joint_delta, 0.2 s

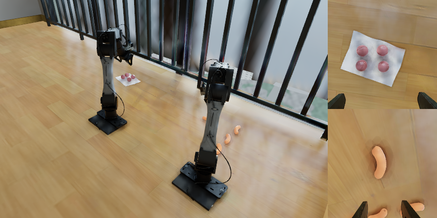R joints 27 119 102 -72 0 -45, 361 -123 98, 2 1 -100, 95 -30 2, 44. L joints 43 111 100 -60 13 32, 351 582 160, 39 5 -92, 15 -99 0, 92. Camera -545 -564 788, 61 54 -58, 67 -75 1

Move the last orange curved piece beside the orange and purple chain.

R514534515498500519499 L500500500500500500501
